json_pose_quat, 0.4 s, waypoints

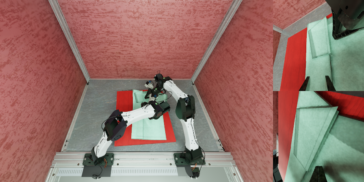R 432 -30 115, -11 69 -71, 36 -64 -68, 0. L 334 -2 160, 74 35 -58, -2 -84 -54, 26. Camera -118 62 887, 63 -1 -78, -1 -100 1
{"right": {"position": [0.432, -0.030, 0.115], "rotation": [0.379, -0.905, -0.192, -0.018], "gripper": 0.000}, "left": {"position": [0.334, -0.002, 0.160], "rotation": [0.252, -0.879, 0.124, -0.385], "gripper": 0.026}}

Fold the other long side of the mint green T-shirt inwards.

{"right": {"position": [0.432, -0.030, 0.129], "rotation": [0.378, -0.906, -0.190, -0.015]}, "left": {"position": [0.333, -0.001, 0.160], "rotation": [0.252, -0.878, 0.125, -0.387], "gripper": 0.036}}
